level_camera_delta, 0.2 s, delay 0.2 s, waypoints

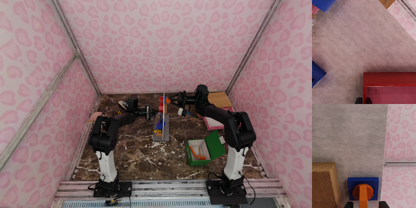R 77 611 538, -100 0 3, 0 -100 2, 29. L 7 710 518, 97 19 14, 4 -70 71, 5. Camera 873, -1 77 64, 100 2 0

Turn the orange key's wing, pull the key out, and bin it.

R494503501499501500499 L500500501500500501495
